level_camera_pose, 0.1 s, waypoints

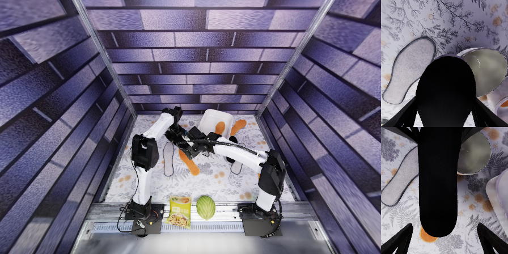R 10 660 362, -30 89 35, 72 -2 69, 94. L -101 684 464, 2 100 4, 73 -4 69, 76. Camera 798, 0 77 64, 100 0 0
R502665340470589535572498569094 L475671366502600504573496569076

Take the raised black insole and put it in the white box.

R502662339465587534570500572094 L475671366503600504572495569072
